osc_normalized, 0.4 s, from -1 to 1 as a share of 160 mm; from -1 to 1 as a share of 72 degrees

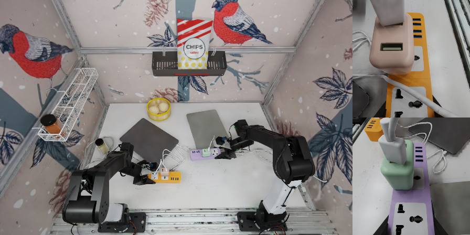R 301 -139 80, -8 78 -62, 100 9 -1, 48. L 186 180 59, -3 -70 -71, -100 3 1, 48. Camera -115 69 875, 64 0 -77, -1 -100 0

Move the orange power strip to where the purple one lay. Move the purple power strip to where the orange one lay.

[-0.002, 0.000, -0.003, 0.000, 0.000, 0.000, 0.90, 0.000, 0.000, 0.000, 0.000, 0.000, 0.000, 0.88]
